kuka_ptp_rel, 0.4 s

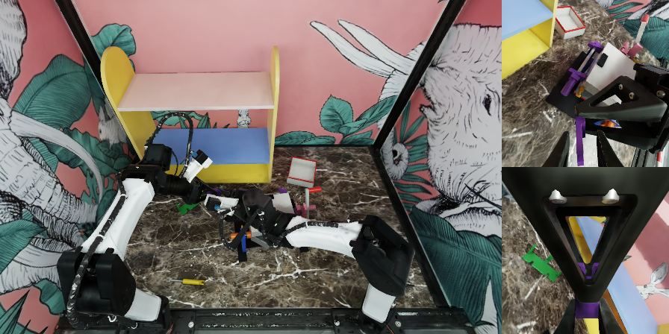R joints 56 103 65 26 8 -42, 328 132 216, 66 71 -23, 63 -37 68, 19. L joints -3 85 77 -57 46 30, 323 161 237, 25 -75 -62, -74 -55 37, 25. Camera -112 36 878, 64 0 -77, -1 -100 0

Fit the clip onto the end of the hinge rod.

R: PTP_REL {A1 0.01, A2 -0.07, A3 -0.04, A4 0.02, A5 0.02, A6 0.12}
R: GRIP(0.3)
L: PTP_REL {A1 -0.06, A2 0.32, A3 0.16, A4 0.00, A5 -0.29, A6 0.50}
L: GRIP(0.0)
